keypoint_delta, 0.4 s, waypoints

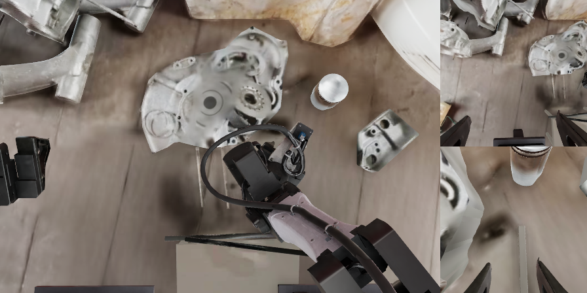R 149 809 110, 33 75 57, 86 1 -51, 46. L -251 463 67, 3 89 46, 100 -3 -1, 92. Camera 876, 2 99 15, 100 -2 0

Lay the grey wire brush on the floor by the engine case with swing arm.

R509530493494506497504503495 L500500500
